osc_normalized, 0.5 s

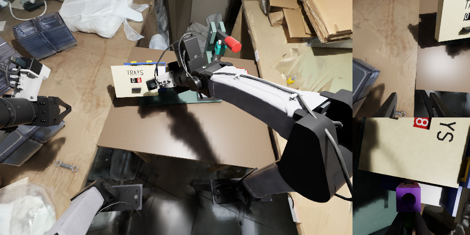R 407 6 141, 59 38 -71, 70 20 69, 15. L 242 319 227, 53 -7 -85, -13 -99 0, 45. Camera 32 10 599, 41 -4 -91, -6 -100 1

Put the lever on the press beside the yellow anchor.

[0.004, 0.002, 0.010, 0.251, -0.028, -0.239, 1.00, 0.000, 0.000, 0.000, 0.000, 0.000, 0.000, 0.02]
